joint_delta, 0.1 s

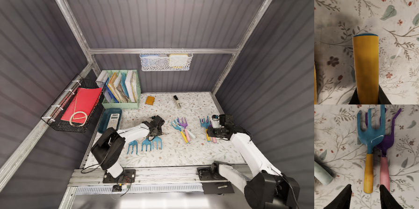R joints -11 63 41 -44 -2 -4, 245 -343 90, 39 -3 -92, -9 -100 0, 42. L joints -43 99 58 -28 -6 -43, 282 60 32, 31 -18 -93, 1 -98 20, 20. Camera -50 59 796, 63 -1 -78, -2 -100 -1

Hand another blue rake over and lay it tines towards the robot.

R500504492472505509499 L497502497529501490484
